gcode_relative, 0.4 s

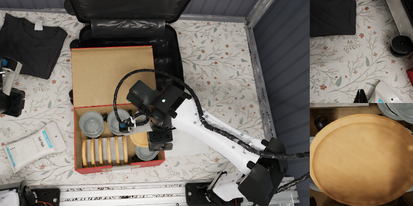R 186 -98 137, -2 -3 -100, 100 5 -2, 93. L 292 306 182, 54 -15 -83, -26 -97 0, 0. Camera 1 7 886, 35 -13 -93, -4 -99 12

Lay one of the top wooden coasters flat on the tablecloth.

T1 G91 G1 X-0.1 Y5.7 Z-0.6 A0.3 B-0.3 C0.0 S93.2
